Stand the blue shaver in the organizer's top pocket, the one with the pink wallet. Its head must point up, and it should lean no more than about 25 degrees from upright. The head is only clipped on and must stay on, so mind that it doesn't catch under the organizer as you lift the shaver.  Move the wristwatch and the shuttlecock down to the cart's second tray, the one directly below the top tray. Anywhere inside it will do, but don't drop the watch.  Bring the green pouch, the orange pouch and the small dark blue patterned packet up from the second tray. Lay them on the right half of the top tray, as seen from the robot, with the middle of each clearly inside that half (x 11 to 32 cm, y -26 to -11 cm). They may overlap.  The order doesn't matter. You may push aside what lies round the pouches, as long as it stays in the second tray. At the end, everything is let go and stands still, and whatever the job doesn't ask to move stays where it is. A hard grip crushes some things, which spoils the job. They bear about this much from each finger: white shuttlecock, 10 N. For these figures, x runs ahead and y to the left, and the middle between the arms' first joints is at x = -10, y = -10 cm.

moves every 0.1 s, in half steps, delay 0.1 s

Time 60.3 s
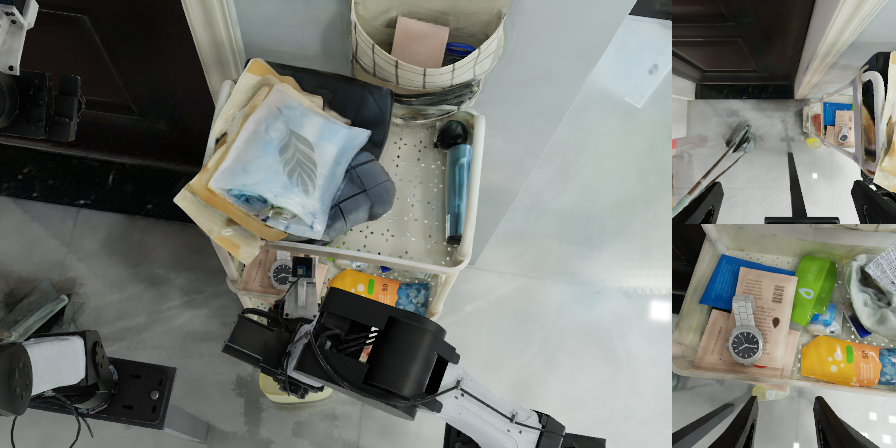C571 R490796315506575566600498494042 L418694347507589546599500485094

R524448460505508505500
R536450456503510504500
R548446444498510502500
R530454459501508504500
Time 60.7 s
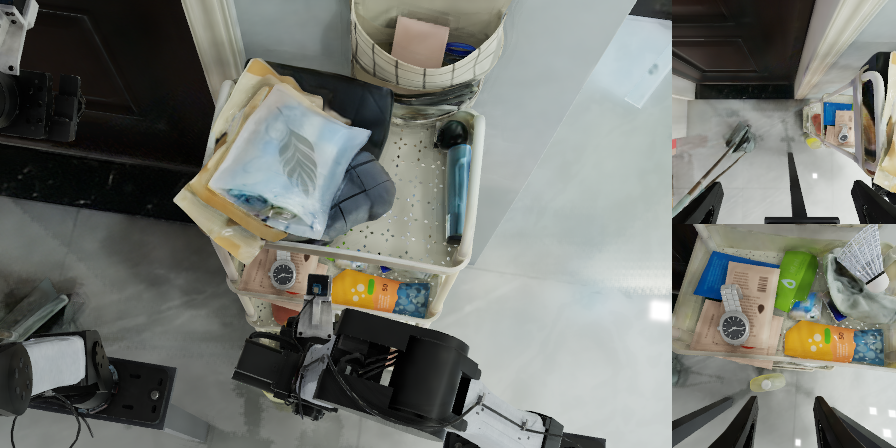C571 R495791307507576565600499492042 L418694347507589546599500485094

R541444451496508503500
R555432439492510503500
R566404431488508500500
R563386437486508498500
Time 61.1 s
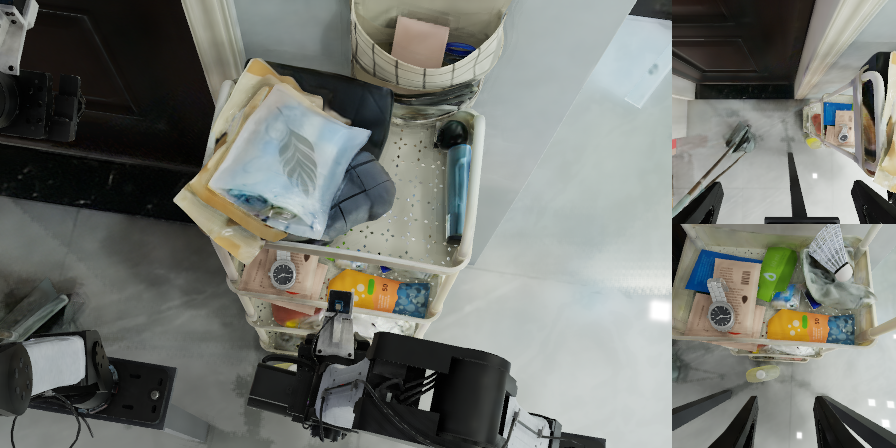C571 R502783299507577563599500488042 L418694347507589546599500485094

R555374463485508494500
R557372477484504486500
R553366490483502482500
R546358499483500482500
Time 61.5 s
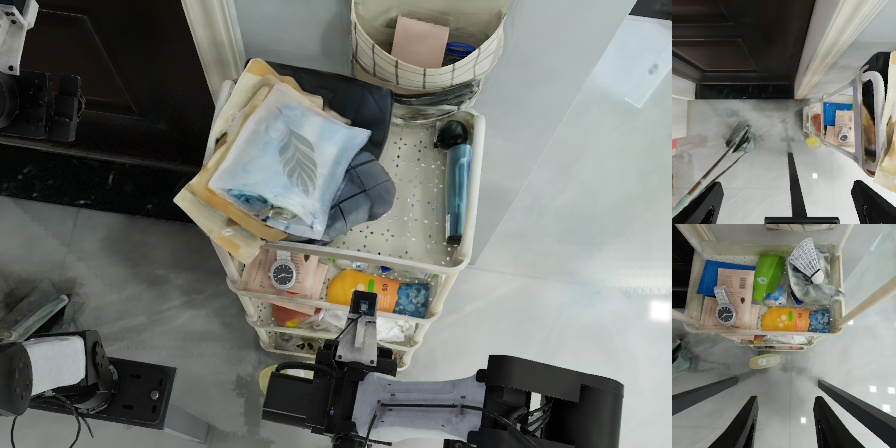C571 R507764294507581558599502485042 L418694347507589546599500485094

R551356504485498480500
R555356502484494478500
R559356499484492476500
R559354499482490476500
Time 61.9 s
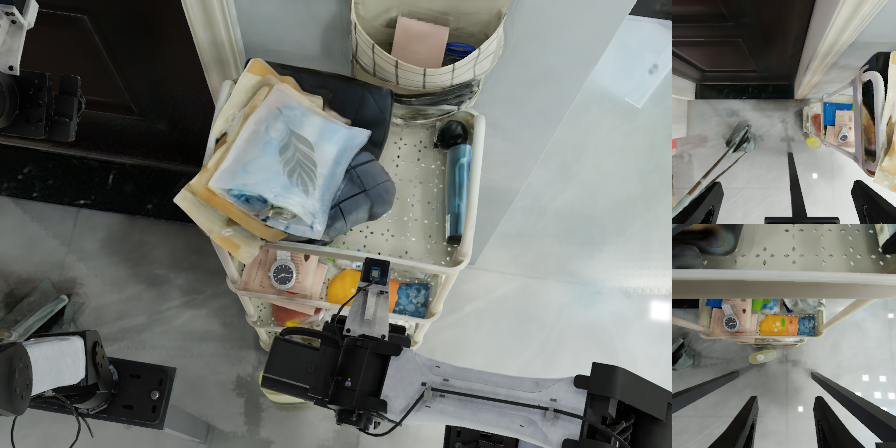C571 R510742296509584553599500483042 L418694347507589546599500485094

R562358509480492477500
R566362520480492475500
R567400538480492473500
R562438549477490471500
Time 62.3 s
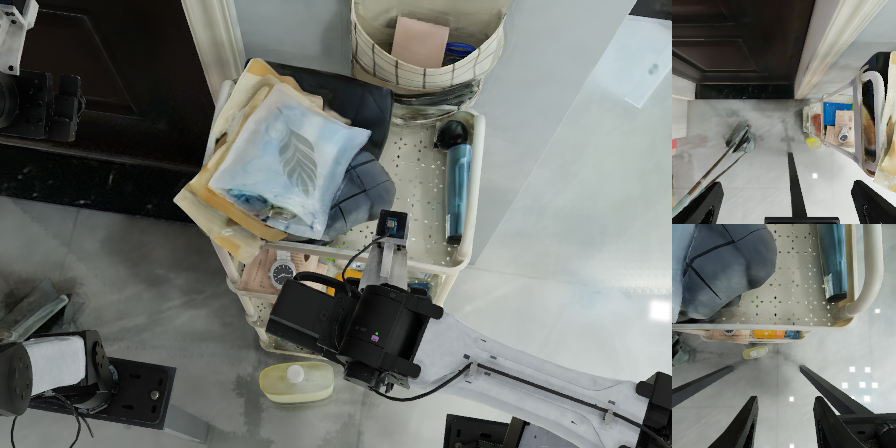C571 R515720301514587548598494482042 L418694347507589546599500485094

R556472558477488467500
R544490562477486471500
R533496568480486479500
R528500573483486482500
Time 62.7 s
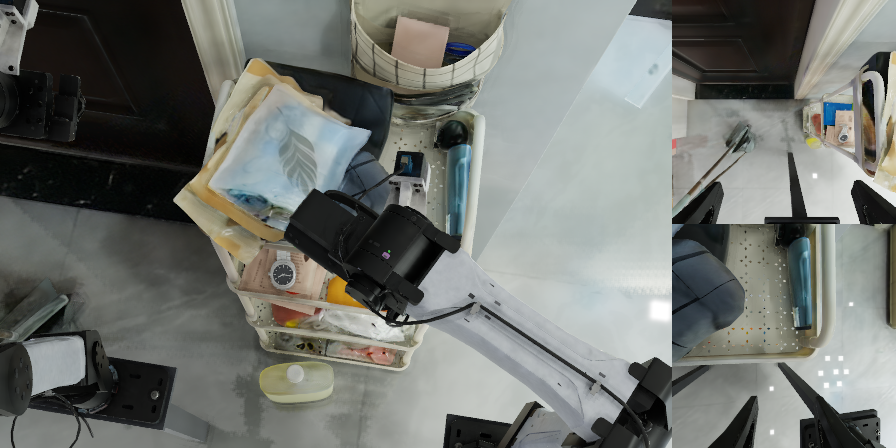C571 R523716313527589538596479483042 L418694347507589546599500485094

R516496550490488487500
R512500553490488489495
R514504561490490489495
R518510578490494487500
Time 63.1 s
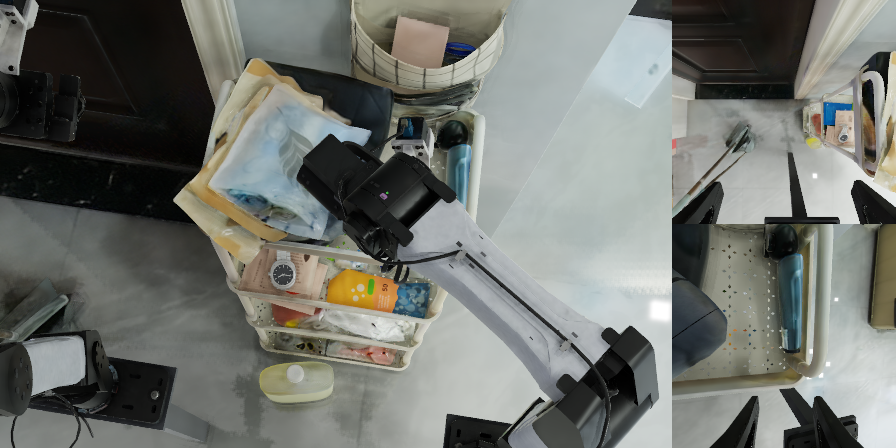C571 R527719322534589531594469487040 L418694347507589546599500485094

R514506561493494491500
R509516545492494489500
R510520535493496491500
R510524537490498489500
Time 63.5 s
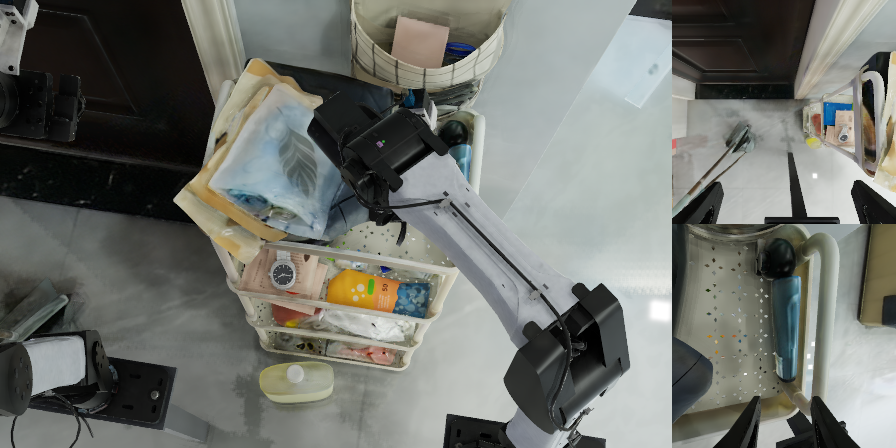C571 R530724331539589524592463489038 L418694347507589546599500485094

R512524537493500491500
R509516533495500493500
R505500521
R503496518501498496500
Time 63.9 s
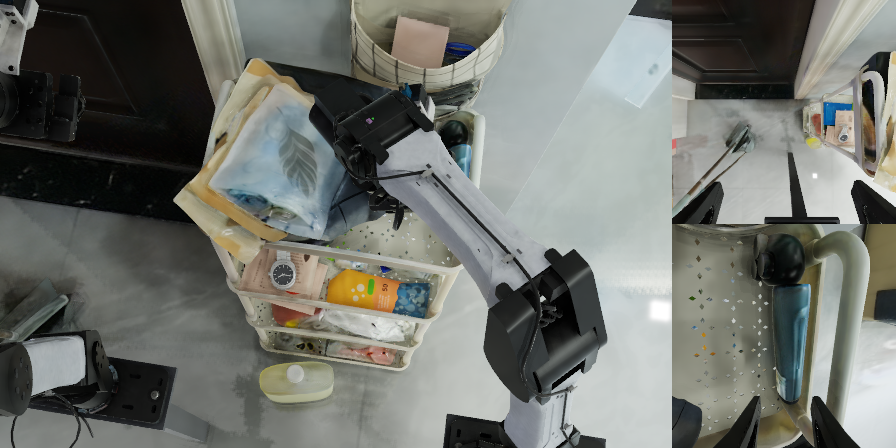C571 R532731335544588517590457490038 L418694347507589546599500485094

R504498515501498496500
R504500515499498496500
R506502515
R506502515499498496500
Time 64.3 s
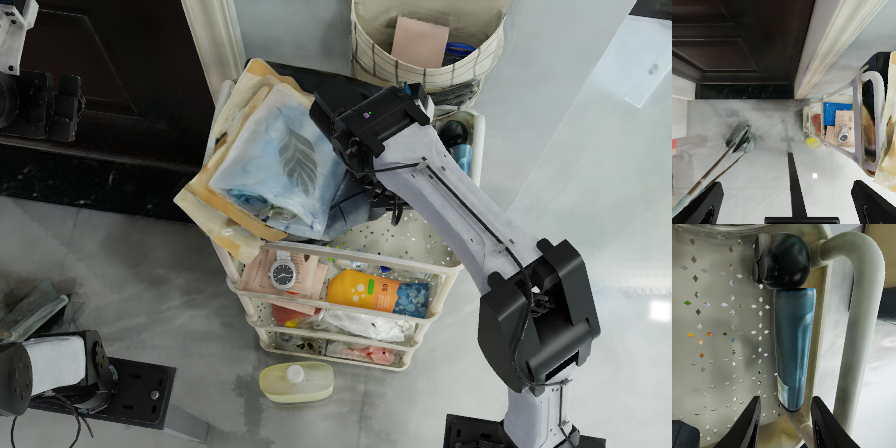C571 R532733336545588515589456490038 L418694347507589546599500485094

R504500515
R504502514499498496500
R502496512
R502490510
